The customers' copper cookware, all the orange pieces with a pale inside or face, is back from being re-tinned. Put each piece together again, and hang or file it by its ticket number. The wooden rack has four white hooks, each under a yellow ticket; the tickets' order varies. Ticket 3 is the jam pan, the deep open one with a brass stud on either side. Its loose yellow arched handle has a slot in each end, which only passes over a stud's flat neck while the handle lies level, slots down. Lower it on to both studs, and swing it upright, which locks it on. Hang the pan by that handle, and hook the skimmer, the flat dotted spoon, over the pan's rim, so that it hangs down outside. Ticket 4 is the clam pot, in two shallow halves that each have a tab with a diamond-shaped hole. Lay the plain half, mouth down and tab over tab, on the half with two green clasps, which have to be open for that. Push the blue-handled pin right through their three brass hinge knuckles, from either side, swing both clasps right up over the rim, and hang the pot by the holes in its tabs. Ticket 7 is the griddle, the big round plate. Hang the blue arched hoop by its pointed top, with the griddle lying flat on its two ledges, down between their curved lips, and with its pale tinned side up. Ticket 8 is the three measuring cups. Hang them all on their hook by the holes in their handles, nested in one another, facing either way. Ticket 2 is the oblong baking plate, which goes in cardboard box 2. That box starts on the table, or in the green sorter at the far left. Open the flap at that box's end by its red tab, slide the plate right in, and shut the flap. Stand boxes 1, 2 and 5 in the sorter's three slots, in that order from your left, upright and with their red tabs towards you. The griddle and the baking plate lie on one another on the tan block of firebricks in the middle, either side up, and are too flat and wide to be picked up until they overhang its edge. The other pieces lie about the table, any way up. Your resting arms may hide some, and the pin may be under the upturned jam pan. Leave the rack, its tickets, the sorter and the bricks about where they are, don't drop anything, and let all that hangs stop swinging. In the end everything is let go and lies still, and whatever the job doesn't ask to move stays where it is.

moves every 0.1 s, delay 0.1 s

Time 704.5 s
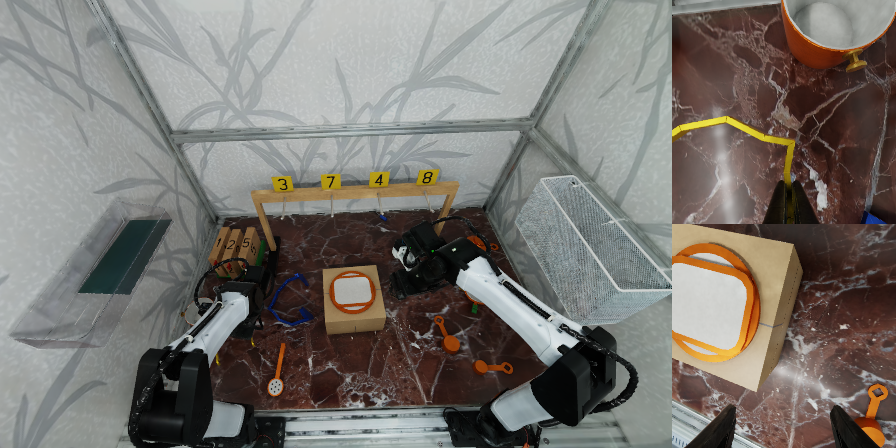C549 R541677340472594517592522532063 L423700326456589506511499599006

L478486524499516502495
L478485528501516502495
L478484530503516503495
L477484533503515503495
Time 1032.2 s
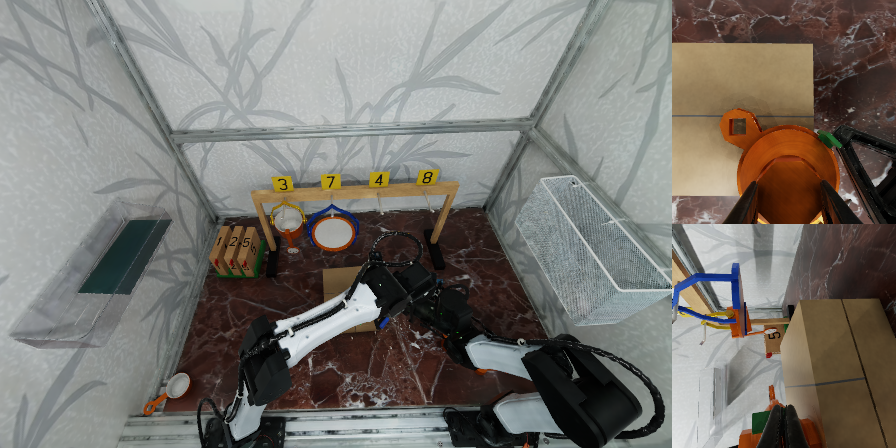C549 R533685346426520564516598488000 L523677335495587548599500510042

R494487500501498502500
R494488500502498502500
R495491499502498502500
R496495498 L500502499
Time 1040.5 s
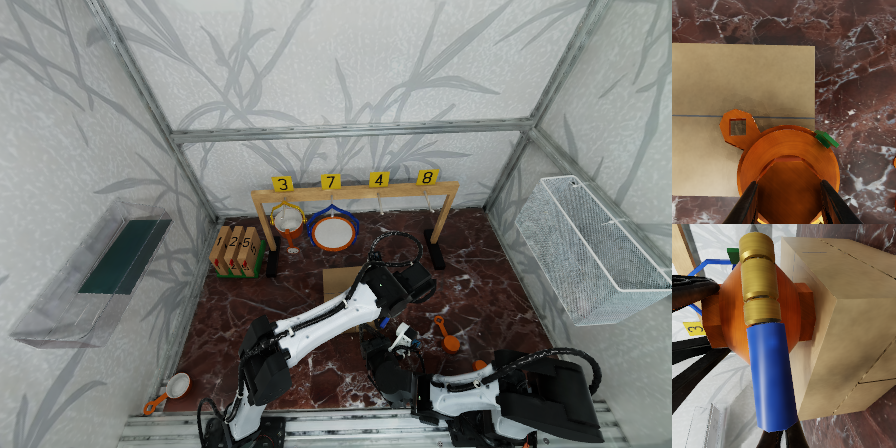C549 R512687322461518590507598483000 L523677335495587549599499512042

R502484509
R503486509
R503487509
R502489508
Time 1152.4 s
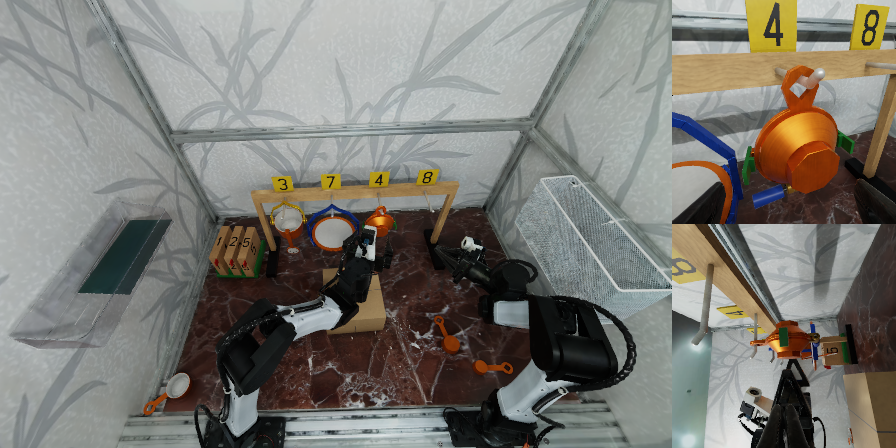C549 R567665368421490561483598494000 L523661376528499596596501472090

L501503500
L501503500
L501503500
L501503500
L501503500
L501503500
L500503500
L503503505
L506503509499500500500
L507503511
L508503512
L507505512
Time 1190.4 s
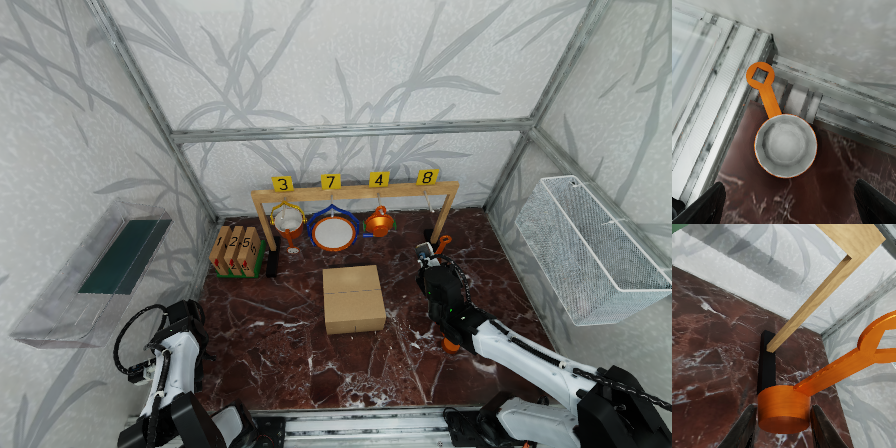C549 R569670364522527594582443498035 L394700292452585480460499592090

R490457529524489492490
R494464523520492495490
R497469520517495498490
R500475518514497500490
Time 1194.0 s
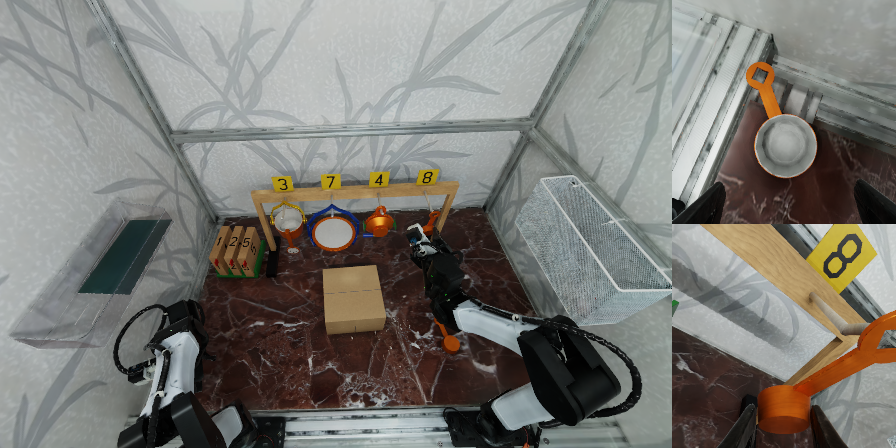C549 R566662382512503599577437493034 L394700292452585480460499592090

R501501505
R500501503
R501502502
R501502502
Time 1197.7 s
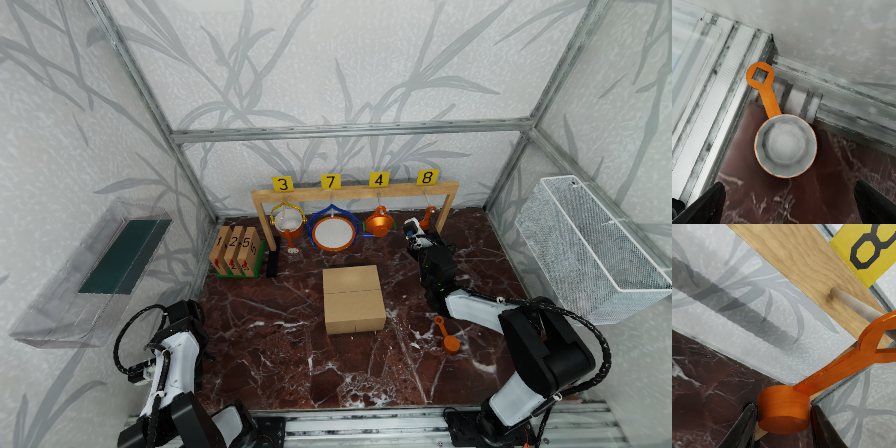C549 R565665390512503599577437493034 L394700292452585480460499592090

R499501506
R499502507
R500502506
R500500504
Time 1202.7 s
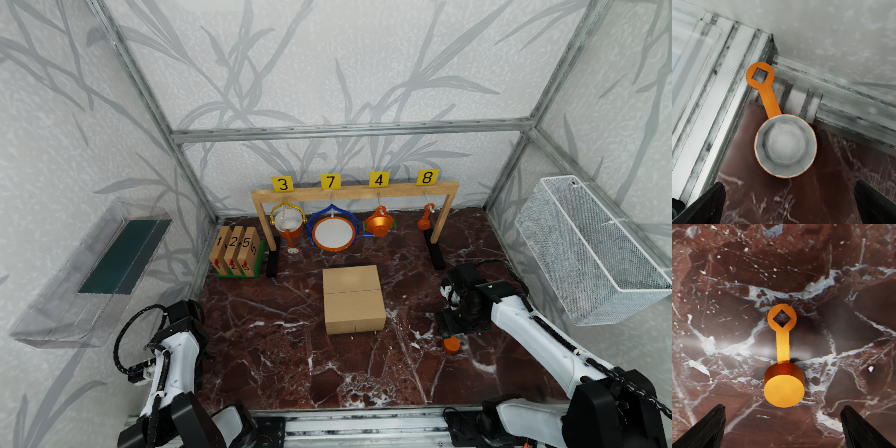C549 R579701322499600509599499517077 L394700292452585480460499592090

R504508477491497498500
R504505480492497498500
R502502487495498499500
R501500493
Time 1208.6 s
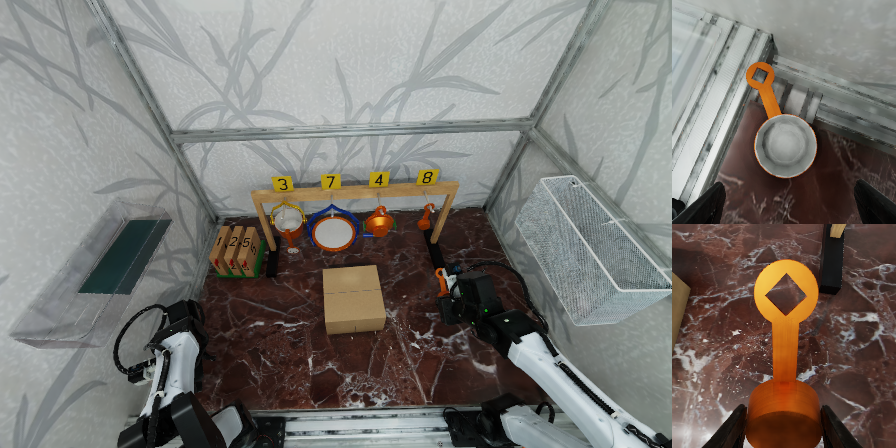C549 R574687340493576565599495516048 L394700292452585480460499592090

R492454538536505506490
R492451538537505506490
R492449536538505506490
R492446535538504506490
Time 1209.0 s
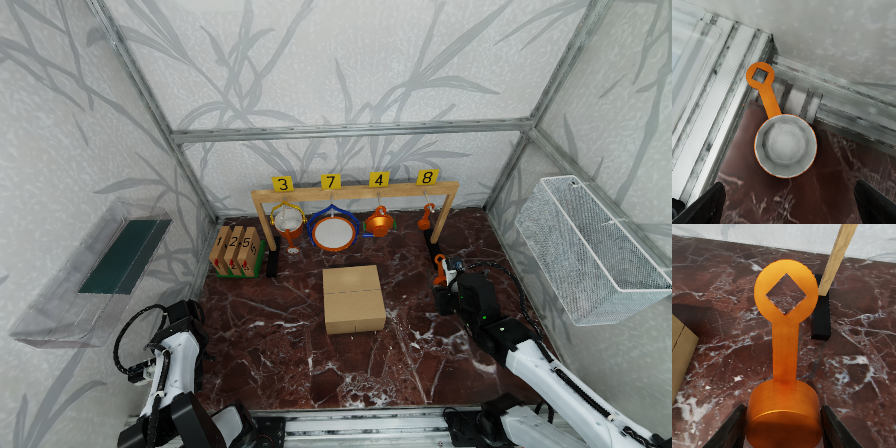C549 R572680349493556583599494513048 L394700292452585480460499592090

R493445534538504506490
R494446533538504506490
R493446531538504506490
R493444529539503506490
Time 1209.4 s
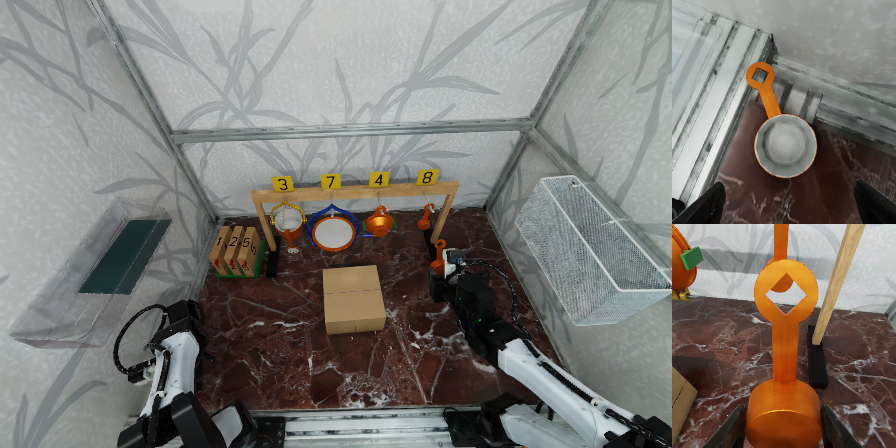C549 R569673359493533594599494509048 L394700292452585480460499592090

R492445532540503507490
R493448532538503507490
R495452526534503507490
R499456519528503507490
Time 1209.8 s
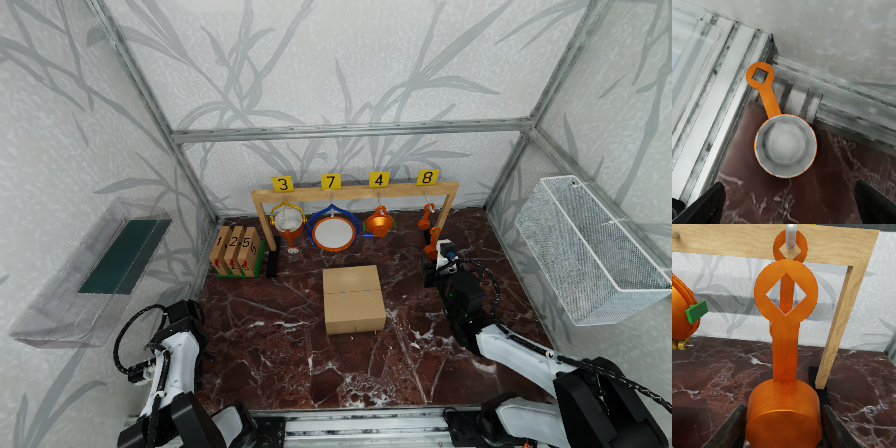C549 R566671371493512599599493508048 L394700292452585480460499592090

R501456515525503507490
R501461513521503507490
R502469511518502506490
R504474508515502505490
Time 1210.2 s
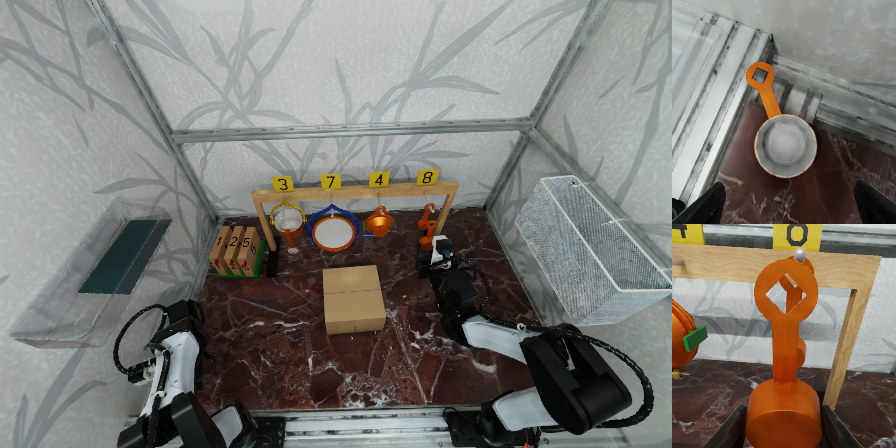C549 R564668376493500600600495507048 L394700292452585480460499592090

R504475507513502505490
R502476506513501504490
R501477506512501504490
R501480505511501504490
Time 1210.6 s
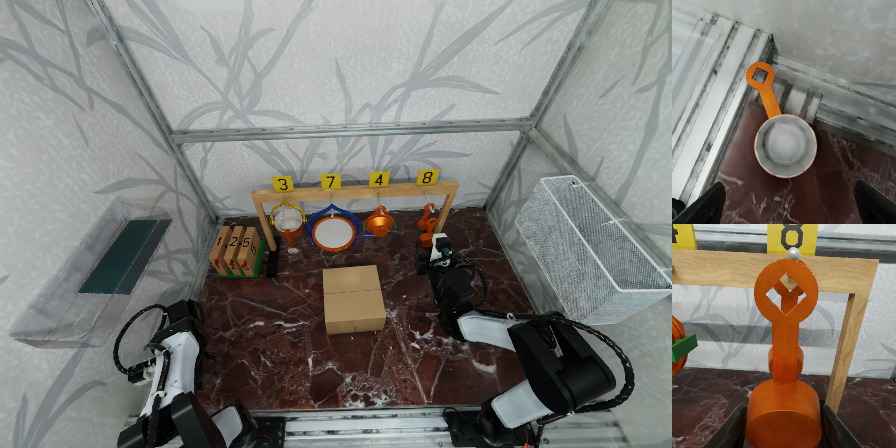C549 R565668379495496600600496505048 L394700292452585480460499592090

R501480503510501504490
R501478501510501504490
R502477500510501504490
R502478499510501504490
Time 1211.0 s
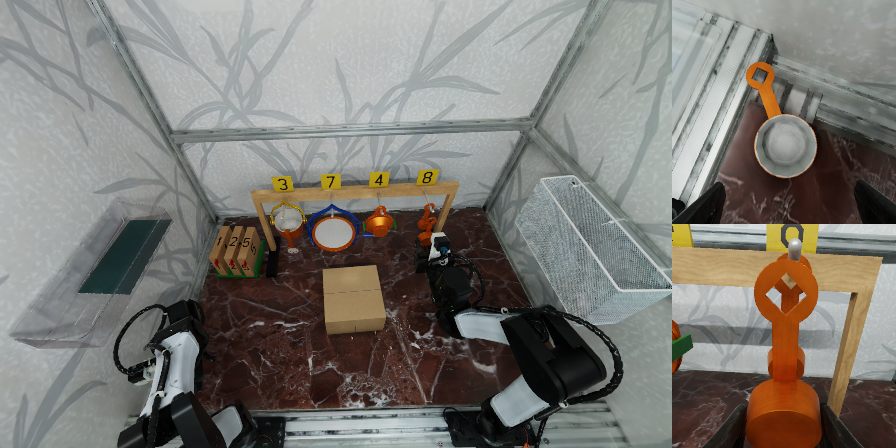C549 R564668380495495600600496505048 L394700292452585480460499592090

R502479499509501504490
R502480498508501503490
R502481498508500503490
R501485498506500502490
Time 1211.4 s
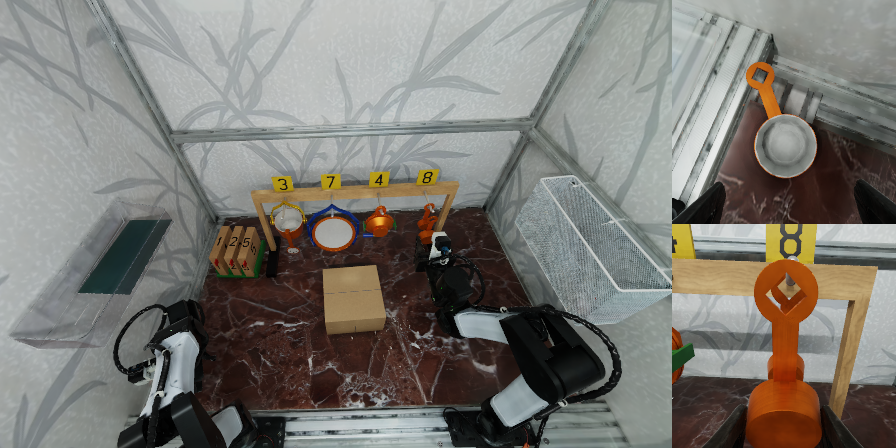C549 R564666380495491599600497505048 L394700292452585480460499592090

R501489498504500502490
R500494499
R500497499
R500498499
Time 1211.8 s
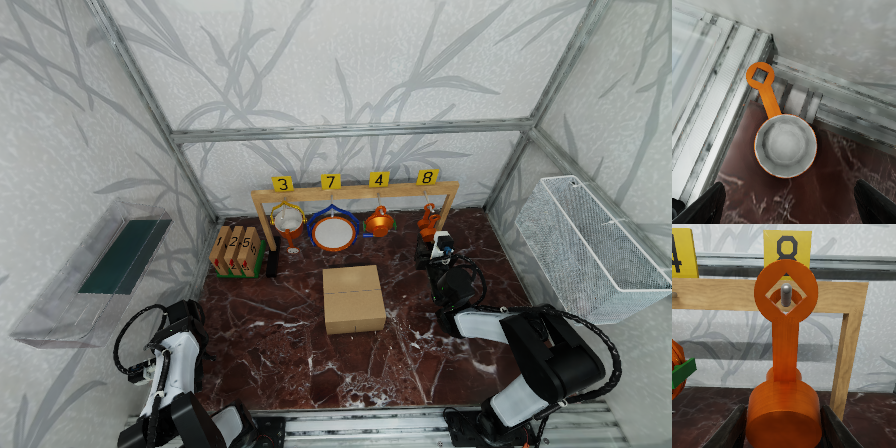C549 R565663380496487599600499504048 L394700292452585480460499592090

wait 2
R500498502
R500498505
R500498507
R500500508
R500504509
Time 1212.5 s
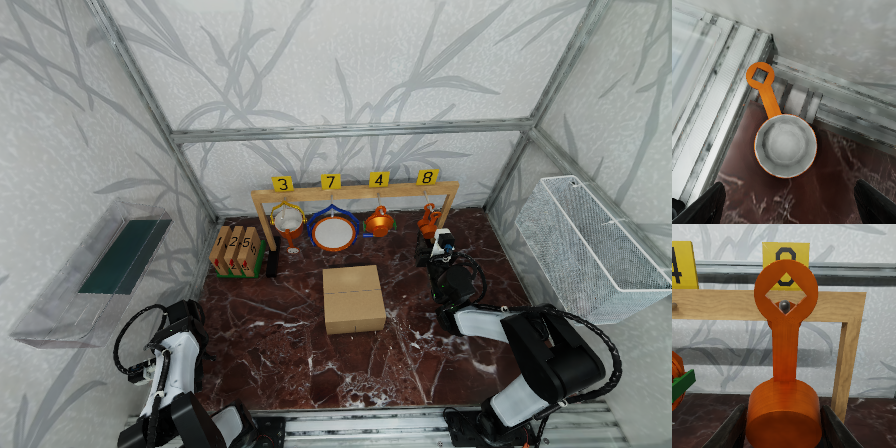C549 R565660381496484599600499504048 L394700292452585480460499592090

R499508509497500499490
R499512507496500499490
R498516506495500498490
R499518505494500498490
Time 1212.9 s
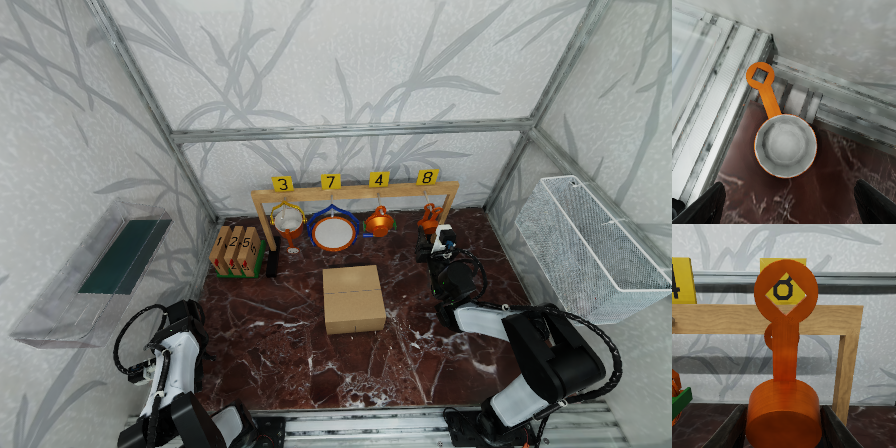C549 R565658382497482598600500503048 L394700292452585480460499592090

R499517504494500498490
R499516504495499498490
R499516504495500499490
R499514504496499499490
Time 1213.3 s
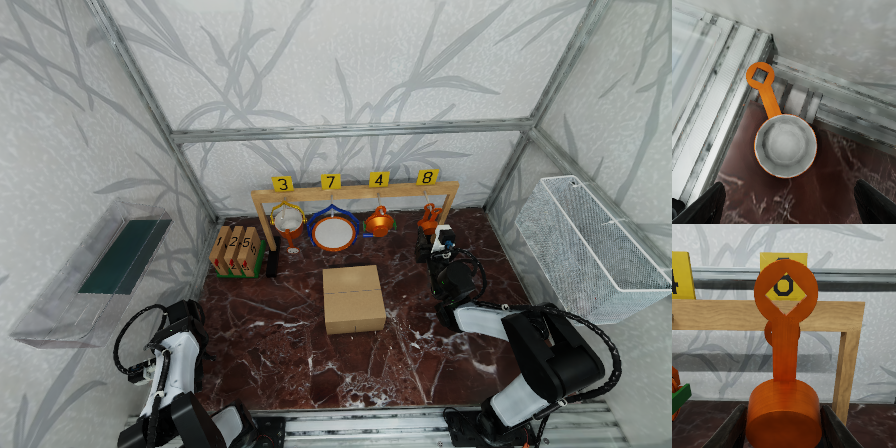C549 R565660383497484599600499503048 L394700292452585480460499592090

R499510503497499499490
R499504501
hold
hold
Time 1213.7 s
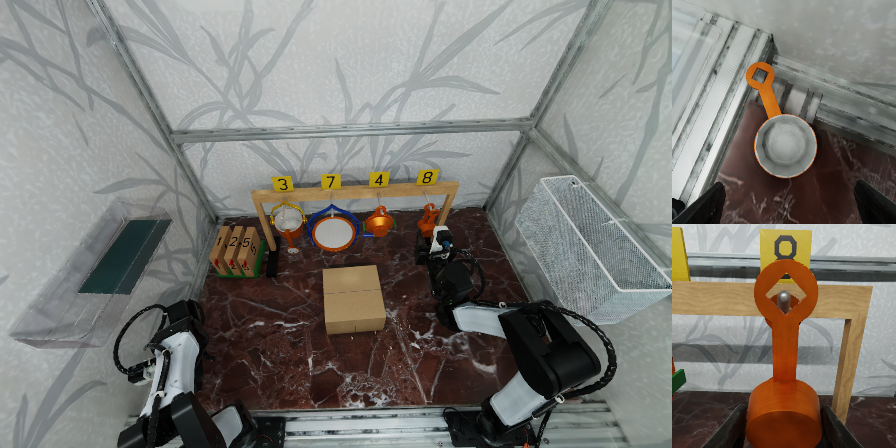C549 R565662384496488599600498504048 L394700292452585480460499592090

hold
R499500502
R500501505
R500501505
R500501506
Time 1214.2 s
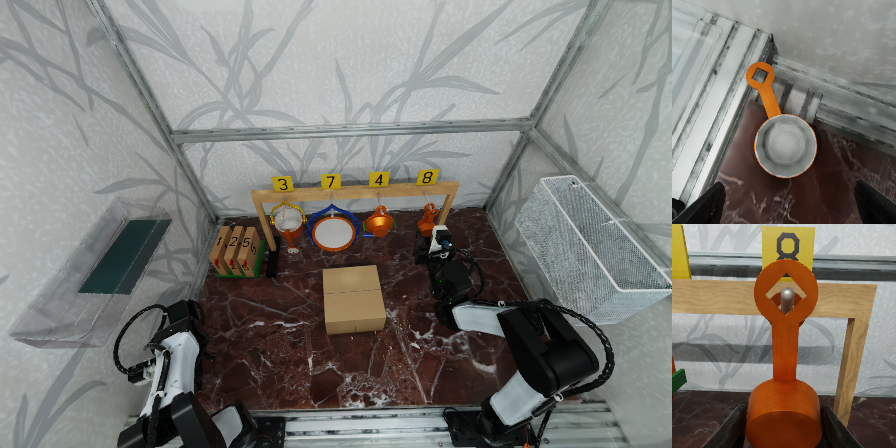C549 R565663385496488599600498504048 L394700292452585480460499592090

R500500506
R500500505
R500499503
R500498500
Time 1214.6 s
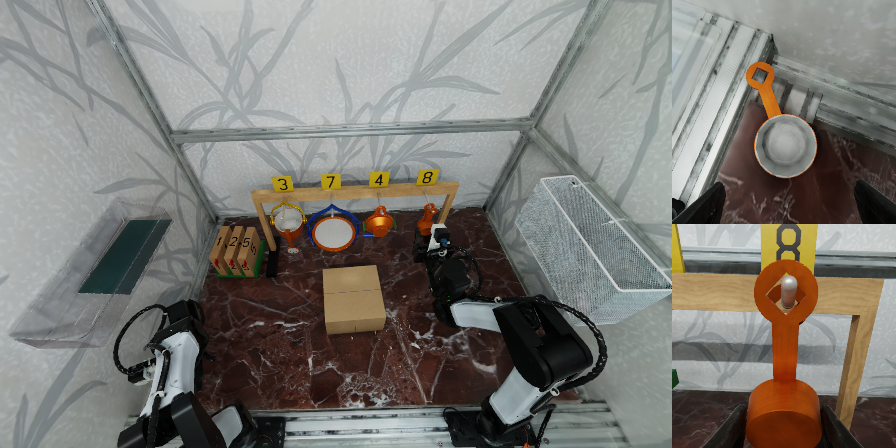C549 R564664386496489599600498504048 L394700292452585480460499592090

R500497500
R500497499
R500497499
R500497500
R500497500
R500498500
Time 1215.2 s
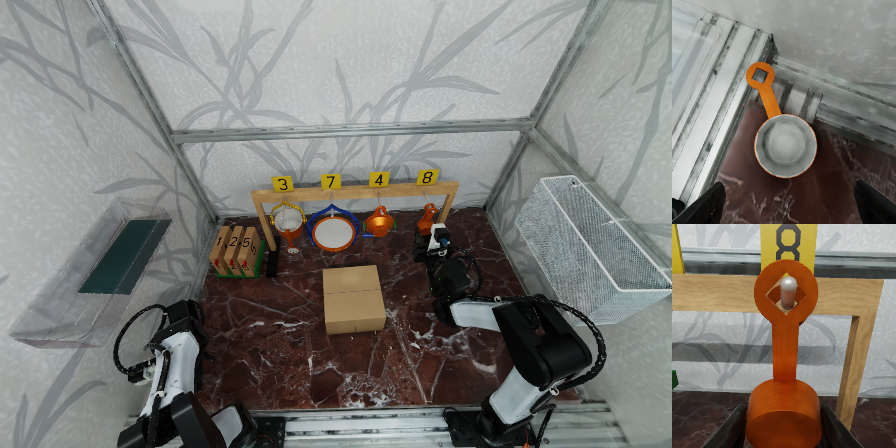C549 R564664386496488599600498504048 L394700292452585480460499592090

hold
hold
hold
hold
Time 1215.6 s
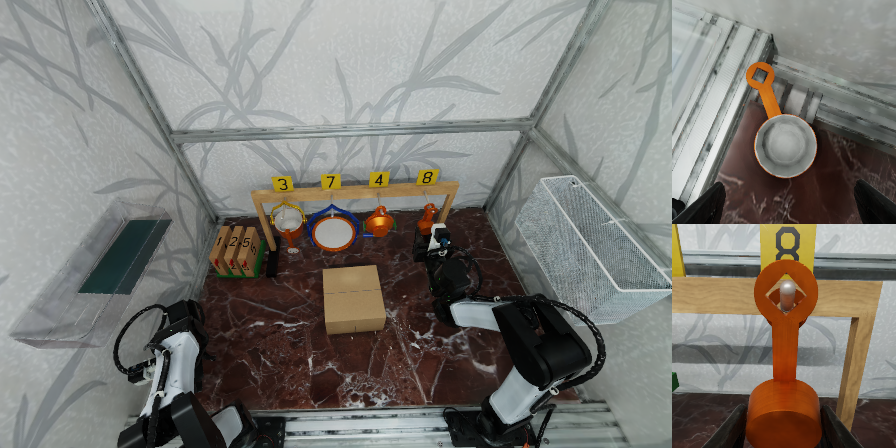C549 R564663387496487599600499504048 L394700292452585480460499592090

hold
R500503502
R500505504
R500505507
R500504509
R501501509
R501501509
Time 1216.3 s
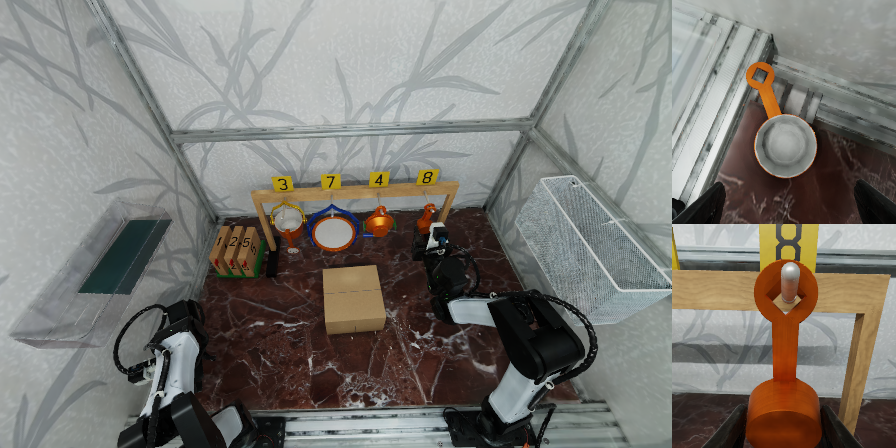C549 R564665389496487599600499504048 L394700292452585480460499592090

R501501508
R500502508
R500504508
R500504506
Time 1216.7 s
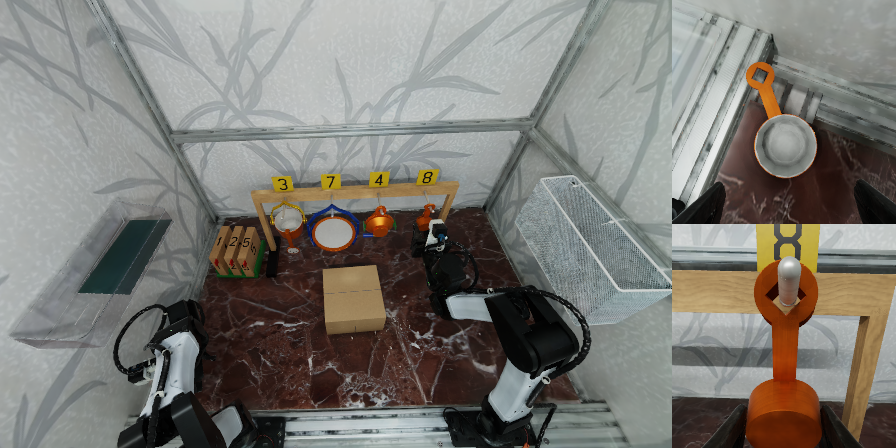C549 R564665392496486599600499504048 L394700292452585480460499592090

R501504503
R501502501
hold
hold
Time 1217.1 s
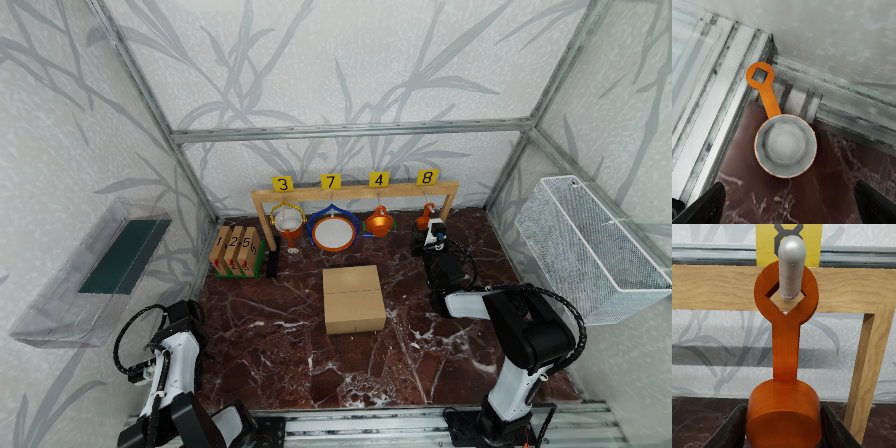C549 R564665393496487599600499504048 L394700292452585480460499592090

R501501500499500500514 L500499501500507500500
R501501500499500500513 L501497501499514500500
R501501500499500500512 L502497500499519500500
L503499498499522499500
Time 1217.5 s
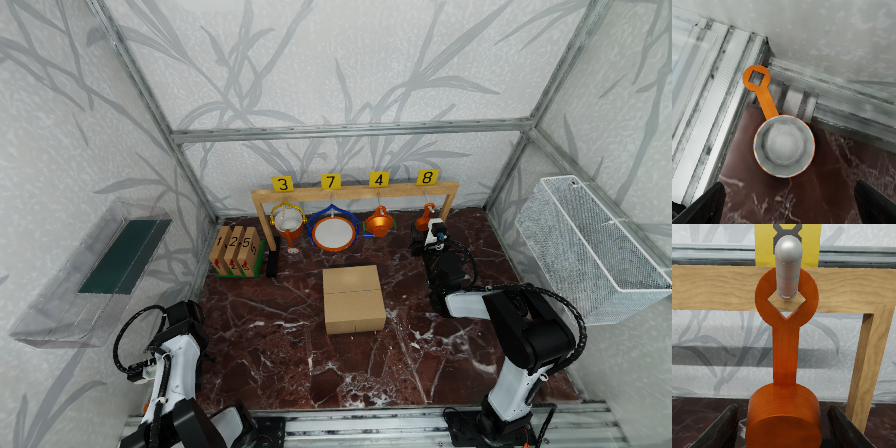C549 R564665393496487599600499504059 L395699292449585485468498595090

R499500491 L502504496498523499500
R499499483 L502506497498522499500
R499499477 L502506499498520499500
R501496480 L501504503499515499500
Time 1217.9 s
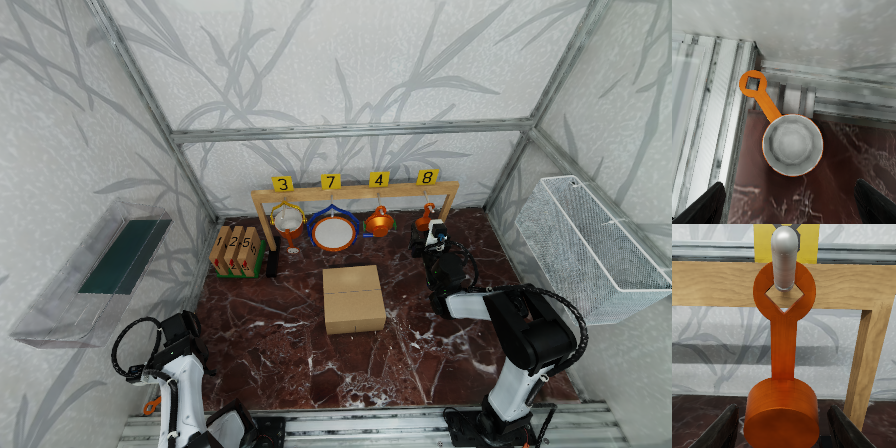C549 R565667390496489599600499504059 L396700288448585492486500599090

R498496482 L500503505500510499500
R498499484 L499503506500506499500
R498502483 L499503505501504499500
R499500484 L500502504
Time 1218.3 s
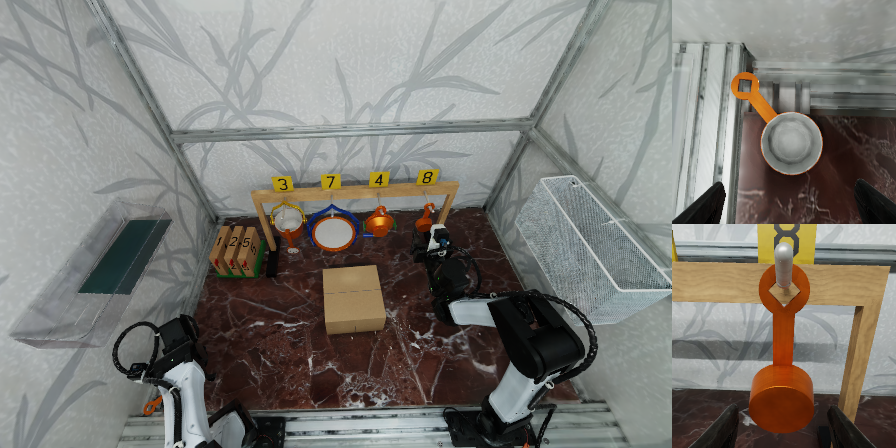C549 R565668387495489599600498505059 L396700288448585495493501600090

R500496484 L500502504
R500496484 L500502503
R500496484 L500501502
R499495486
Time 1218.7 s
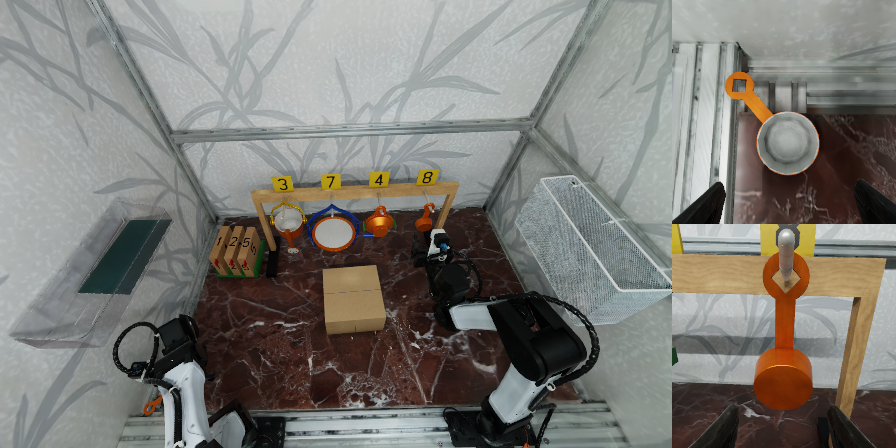C549 R565669384495489599600498505059 L396701289449586497495500600090

R499494489
R500494491
R500495492
R500495492
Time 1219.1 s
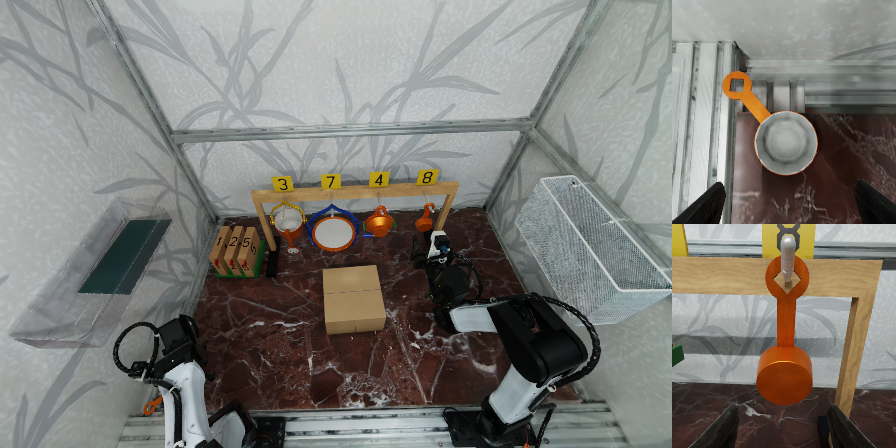C549 R565668384495489599600499505059 L396701289449586497495500600090

R500496492
R500496494
R500497497
hold
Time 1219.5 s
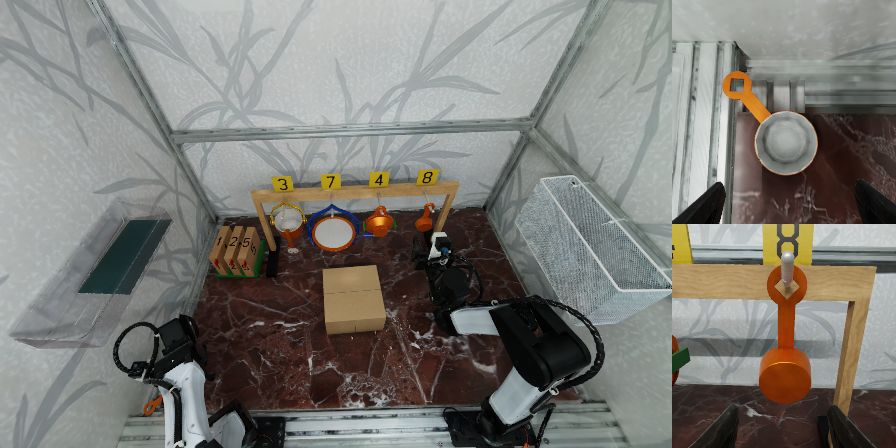C549 R565667382496487599600499504059 L396701289449586497495500600090

hold
hold
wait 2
L490506502501500498500
L482510504503500495500
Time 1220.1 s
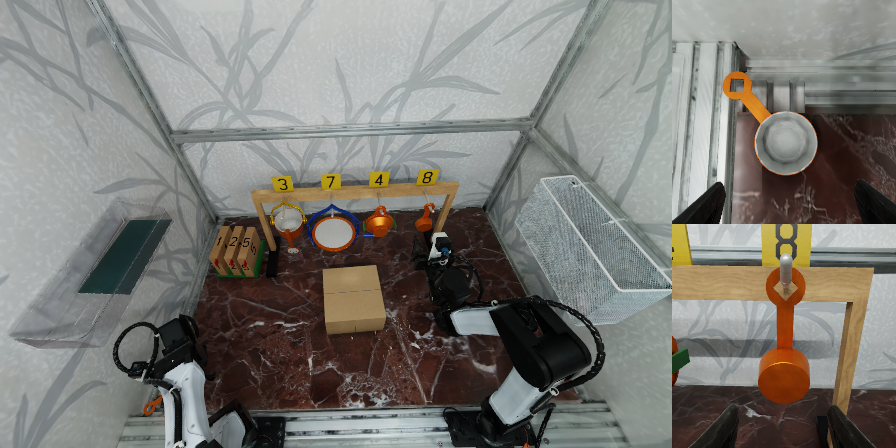C549 R565667382496487599600499504059 L395701289449586497494500600090

L479511506504501495500
L485513508503504496500
L491512509503506499500
L494512506503505500500
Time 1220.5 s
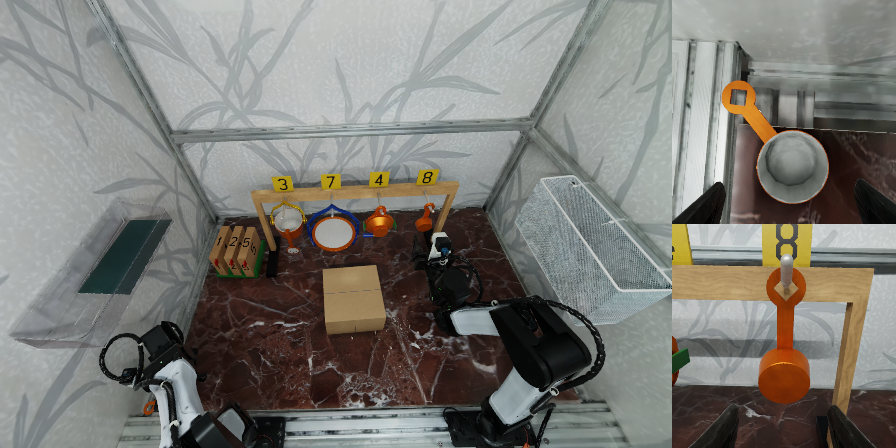C549 R565667382496487599600499504059 L390705288453588498491498600090

L495512504502504500500
L495510504501503501500
L495508505
L494507505
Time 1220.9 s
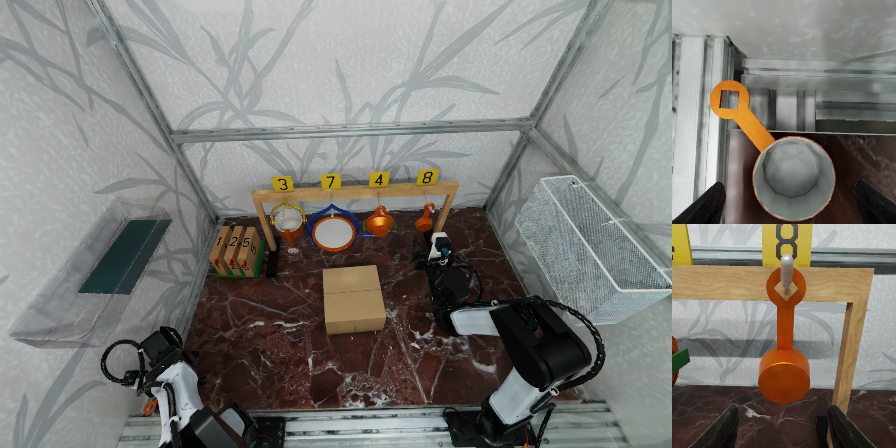C549 R565667382496487599600499504059 L390709288454589499493498600090

L494507504
L494506504
L495504504
L496502504
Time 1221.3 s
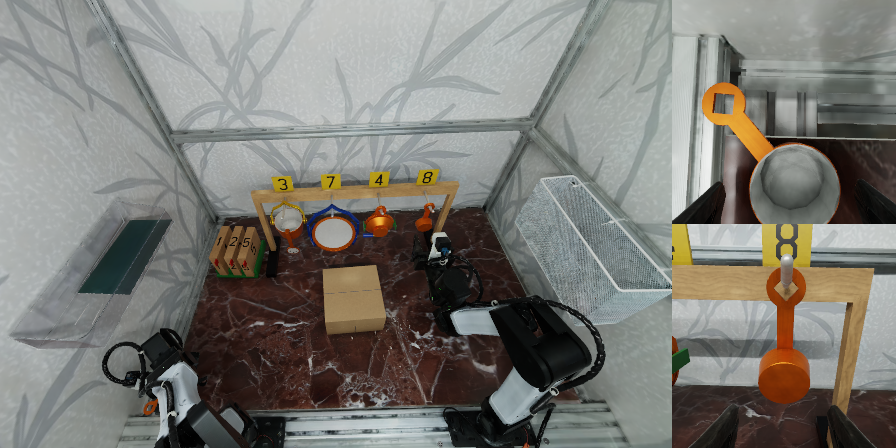C549 R565667382496487599600499504059 L389711288453588499493498600090

L497501504
L499501503
L499502503
L499502503
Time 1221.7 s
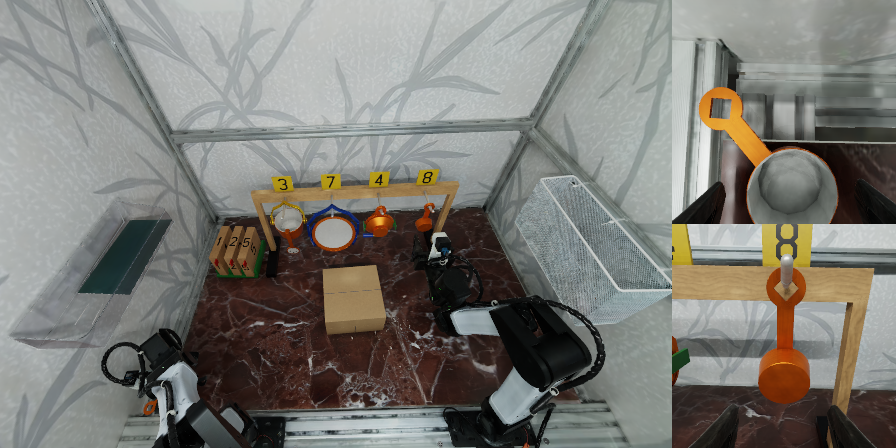C549 R565667382496487599600499504059 L388711288453588500494497600090

L500501502
L500501502
hold
hold
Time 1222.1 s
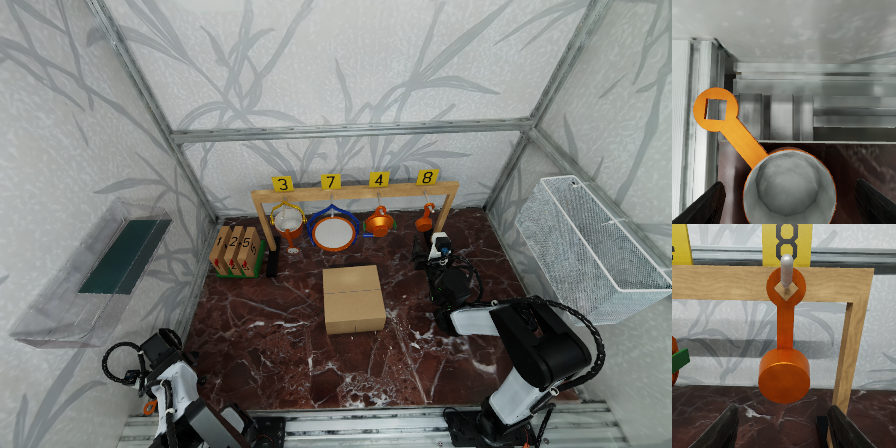C549 R565667382496487599600499504059 L388711289453588500494497600090

hold
hold
L501500500500500499460
L500500500500500499460
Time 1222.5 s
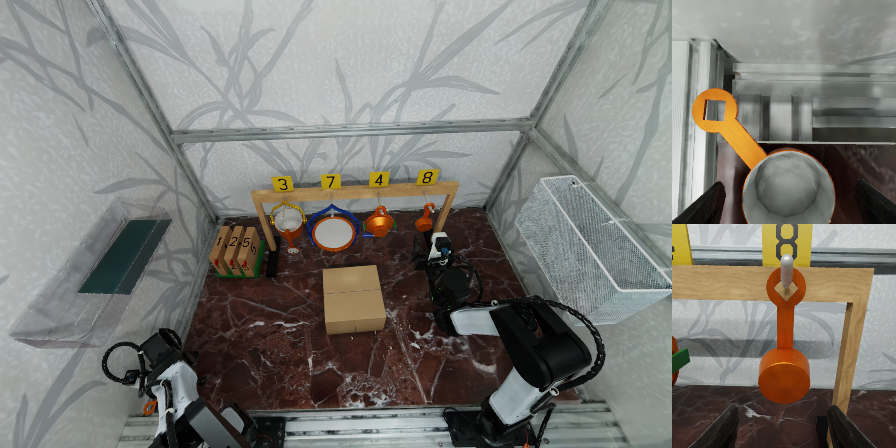C549 R565667382496487599600499504059 L388711289453588500494497600071

L500500500500500500460
L500500500500500500460
L500500500500500500460
L500500500500500500460
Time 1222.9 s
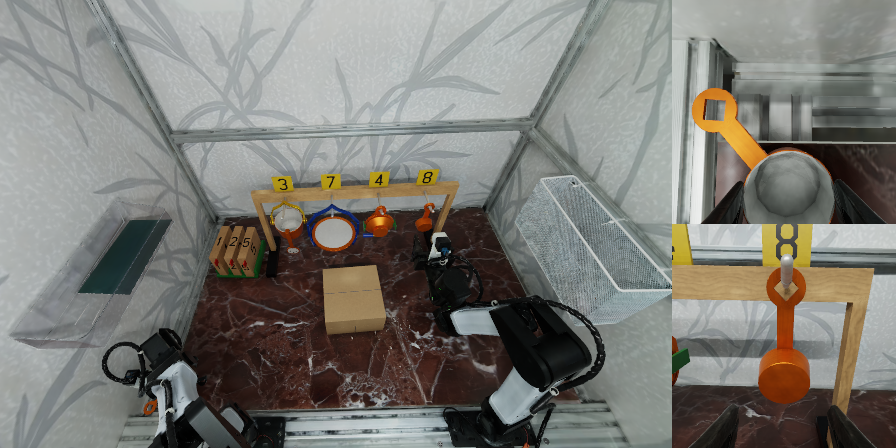C549 R565667382496487599600499504059 L388711289453588500495497600061

hold
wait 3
R493495498501496496531 L507487494
R486490497503493491531 L513475488
R484489496503493490516 L514472486
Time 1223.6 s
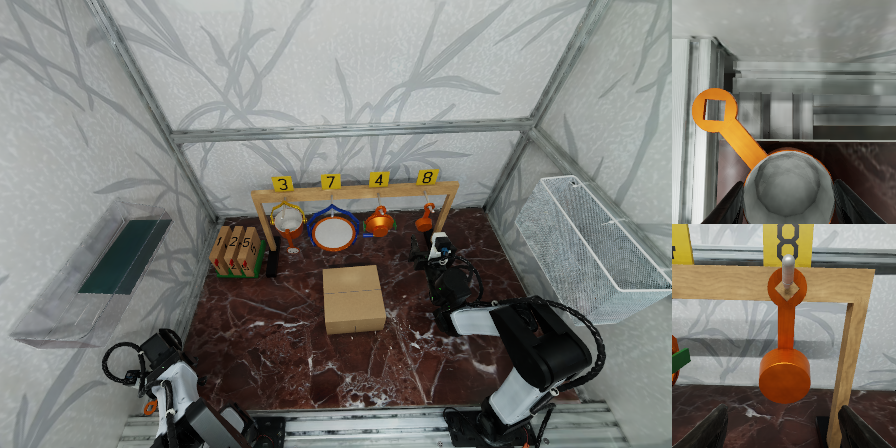C549 R564666381494487599600497506089 L390709288453588500495497600061

R483488495504491488500 L520468493500500495490
R483489494504490486500 L527470499498501489490
R486491495504491488500 L525476501498501488490
R487492495504492488500 L532480504498500486490
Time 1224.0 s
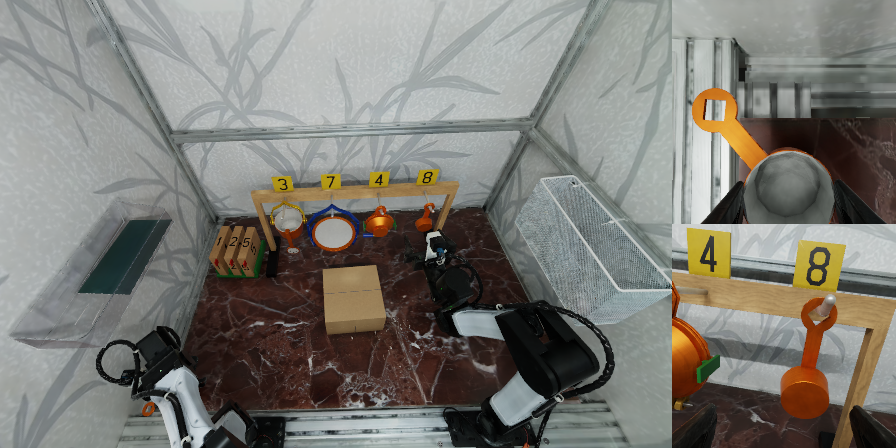C549 R559661380484483597598485514089 L394699288457590503498496600061

R488495494503492488500 L539485504497498484490
R487494493504492487500 L545484508497498482490
R490496494503494490500 L535486504499496486490
R490495494504493490500 L535486504498495486490
